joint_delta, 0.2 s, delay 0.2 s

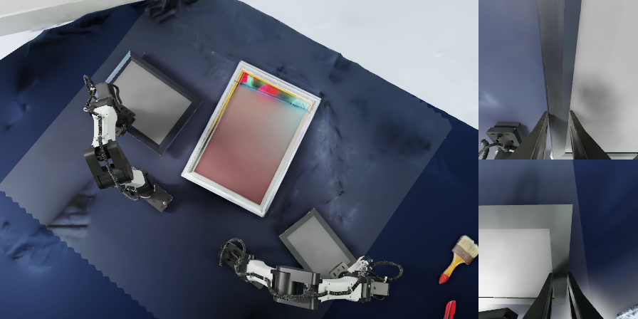R joints -59 110 74 -54 0 -44, 176 -525 43, 0 1 -100, -26 -97 -1, 20. L joints 55 88 53 -55 0 -37, 140 431 64, -1 0 -100, 100 4 -1, 29. Camera 116 -121 1474, 13 10 -99, 60 -80 0

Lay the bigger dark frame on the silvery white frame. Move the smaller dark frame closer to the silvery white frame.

R551465449515502488480 L342439441497499511471
